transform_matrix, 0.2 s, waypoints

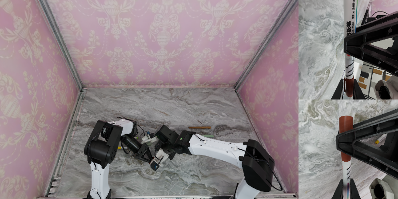R 236 36 73, 24 32 -92, 51 76 40, 9. L 184 81 66, -54 -74 -41, -23 -34 91, 13. Camera -93 111 891, 63 -3 -78, -2 -100 2
right matrix: -0.826 0.512 0.236 0.236 0.564 0.761 0.320 0.036 -0.016 0.397 -0.918 0.073; gripper: 0.009
left matrix: 0.811 -0.229 -0.539 0.184 -0.585 -0.335 -0.738 0.081 -0.012 0.914 -0.406 0.066; gripper: 0.013

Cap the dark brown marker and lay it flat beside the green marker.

right matrix: -0.833 0.533 0.151 0.220 0.545 0.739 0.396 0.051 0.099 0.412 -0.906 0.075; gripper: 0.035
left matrix: 0.869 -0.237 -0.435 0.210 -0.493 -0.329 -0.805 0.069 0.048 0.914 -0.403 0.069; gripper: 0.006
